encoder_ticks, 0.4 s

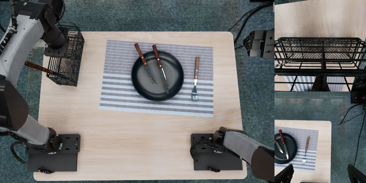R joints -12 77 97 -83 -7 -12, 276 -348 309, 47 2 -88, 3 -100 -1, 93. L joints -9 103 85 -72 0 -93, 325 255 116, -1 -1 -100, 99 -11 -1, 3. Camera 26 6 858, 20 -1 -98, 0 -100 1
1912,2920,3155,1101,1969,1911,93,1940,3223,3012,1229,2052,986,3

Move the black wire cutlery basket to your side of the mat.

1912,2920,3155,1101,1969,1911,93,1938,3222,3098,1142,2052,984,0
